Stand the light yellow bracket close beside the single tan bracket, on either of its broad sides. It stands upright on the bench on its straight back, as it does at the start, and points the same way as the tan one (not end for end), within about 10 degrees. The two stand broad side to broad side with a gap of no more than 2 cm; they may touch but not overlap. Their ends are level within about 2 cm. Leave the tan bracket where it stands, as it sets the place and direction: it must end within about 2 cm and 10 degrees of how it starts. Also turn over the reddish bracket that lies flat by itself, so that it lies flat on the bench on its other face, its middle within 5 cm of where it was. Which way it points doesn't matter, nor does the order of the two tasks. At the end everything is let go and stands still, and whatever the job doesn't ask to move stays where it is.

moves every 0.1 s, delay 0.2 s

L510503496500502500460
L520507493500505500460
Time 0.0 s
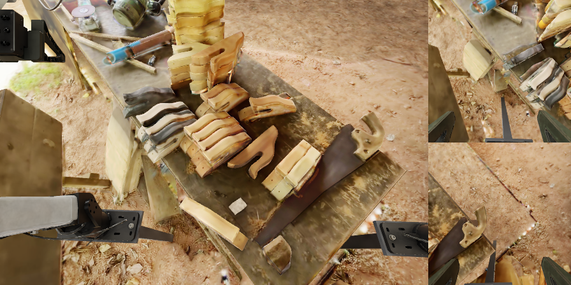C561 R645567329502590544600500495093 L412570339500588548600499501092

L532509488500507500480
L537507483502507501500
L545508480502508501500
L548512478502508501500
L553515477501509500500
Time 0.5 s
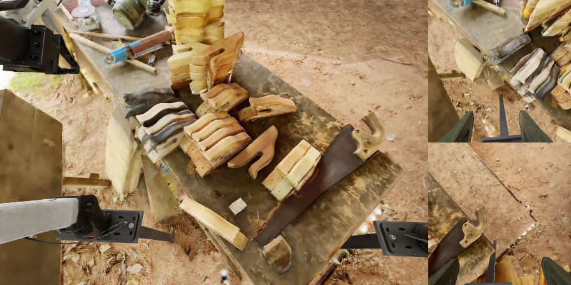C561 R645567329502590544600500495093 L427575335508589545599499486052

L555517476501508500500
L556517476501508500500
L556518477501507500500
L555518478501506500500
L556519479501506501500
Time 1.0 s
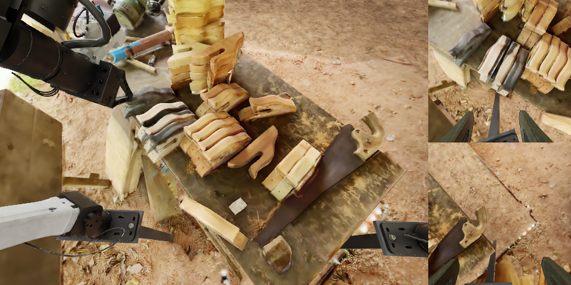C561 R645567329502590544600500495093 L455584324518589541593499462052

L557522481500507501500
L558524482500508502500
L558523481500508502500
L559522480500509502500
L559521481500510501500
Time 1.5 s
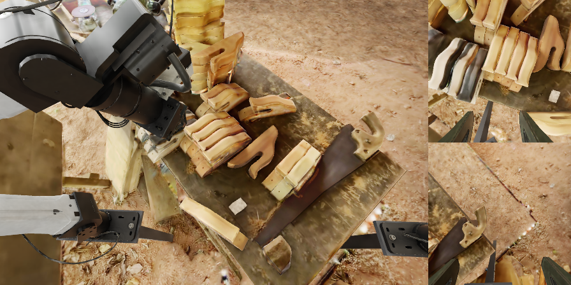C561 R645567329502590544600500495093 L483593313525590536583499445052

L562517482501511499500
L563516483502511498500
L564517483502511497500
L553526487501509498500
L543534491501507498500
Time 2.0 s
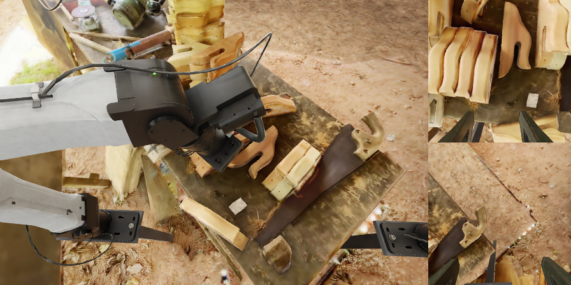C561 R645567329502590544600500495093 L508606303529591529571499430052

L528536495501504498500
L514541496
L503541497500502503500
L501537498500501504500
L499522499
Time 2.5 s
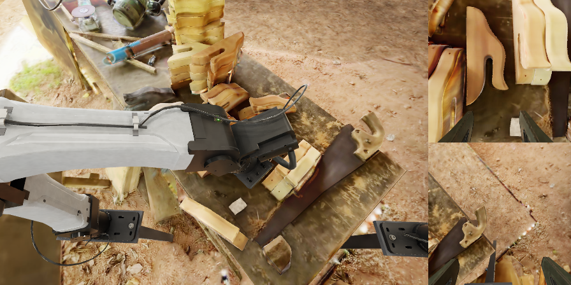C561 R645567329502590544600500495093 L521621300534590528567497426052

L499511499
L500504500
L500503500
L500503500
L500503500
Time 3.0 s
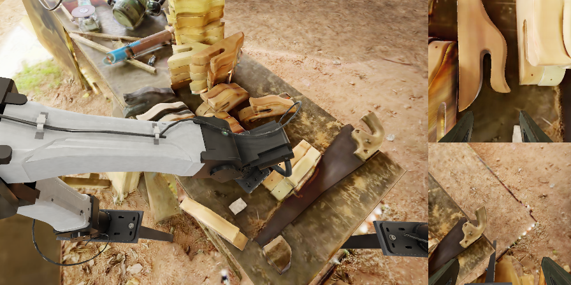C561 R645567329502590544600500495093 L521626300533590528567498426052

L500503500
L500503500
L500503500
L500503500
L500503500
L500503500
L499503500
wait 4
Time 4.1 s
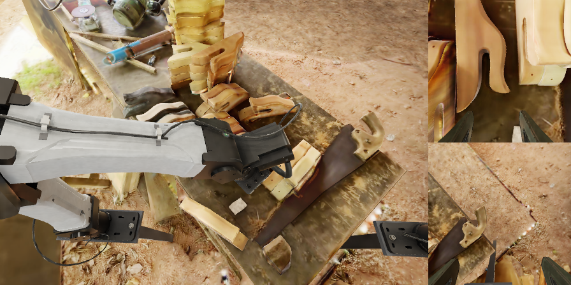C561 R645567329502590544600500495093 L521627300532591527567499426052

L501508501
L502516500
L501524499500499501500
L500528498
L504526502
L508523506500497501500
L512515511
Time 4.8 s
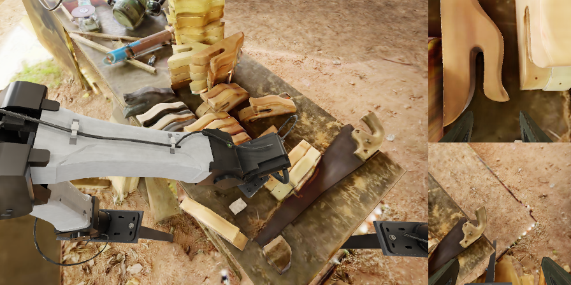C561 R645567329502590544600500495093 L523636300533590528566499425052

L515507514
L518496513500498497500
L521489516501498495500
L519490517500498496500
L519491517500498496500
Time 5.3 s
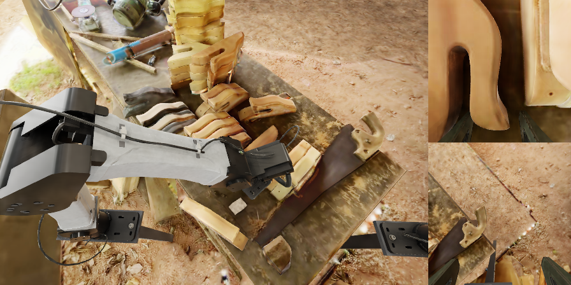C561 R645567329502590544600500495093 L525643301529592527567501425052

L516490514500499496500
L514490512500499497486
L514490513500499497486
L513491515500499497493
L512491515499499497500
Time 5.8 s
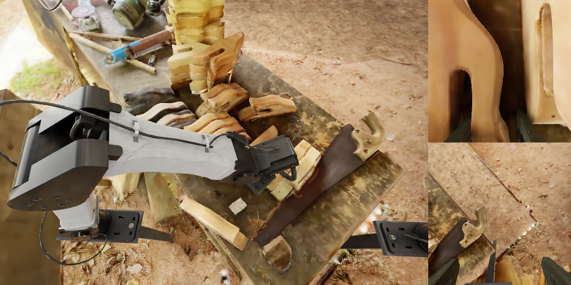C561 R645567329502590544600500495093 L529643304530591528567501426038

L511491513499499497500
L510491510499499497500
L509491507499499497500
L508491506499499497500
L508491506499499497500
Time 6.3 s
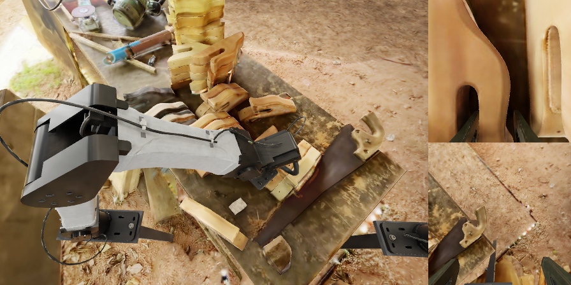C561 R645567329502590544600500495093 L530643307530591529567501426038

L508491506499499497500
L508491506499499497500
L508491506499499497500
L507492505499500497500
L504495504
L503497502
L503497502
L503497502
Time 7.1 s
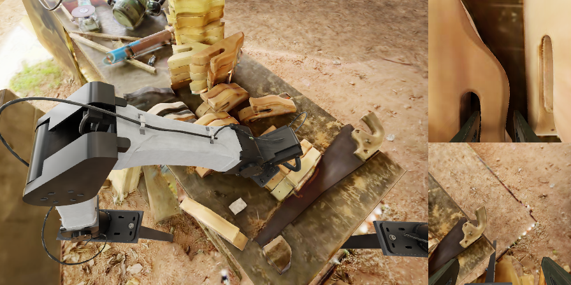C561 R645567329502590544600500495093 L531642308531591528567500426038

L503497501
L503497502
L503497502
L503497502
L503497502
L503497502
L502497501
L502498501
